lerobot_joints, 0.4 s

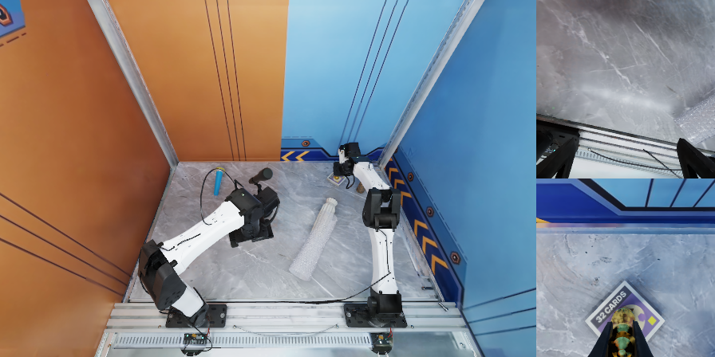R joints 0 146 129 -37 -1 0, 630 -303 67, 57 1 -82, 1 -100 0, 20. L joints -45 89 85 -83 -4 -60, 202 117 191, 8 2 -100, 26 -97 0, 92. Camera -133 58 909, 65 0 -76, 0 -100 0
{"right_j1.pos": 0.2, "right_j2.pos": 146.4, "right_j3.pos": 128.9, "right_j4.pos": -37.4, "right_j5.pos": -0.7, "right_j6.pos": 0.2, "right_grip.pos": 21, "left_j1.pos": -45.5, "left_j2.pos": 89.5, "left_j3.pos": 84.8, "left_j4.pos": -83.1, "left_j5.pos": -3.9, "left_j6.pos": -60.2, "left_grip.pos": 100}

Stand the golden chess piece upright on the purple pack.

{"right_j1.pos": 0.2, "right_j2.pos": 146.5, "right_j3.pos": 128.9, "right_j4.pos": -37.3, "right_j5.pos": -0.7, "right_j6.pos": 0.2, "right_grip.pos": 48, "left_j1.pos": -45.5, "left_j2.pos": 89.5, "left_j3.pos": 84.8, "left_j4.pos": -83.1, "left_j5.pos": -3.9, "left_j6.pos": -60.2, "left_grip.pos": 100}
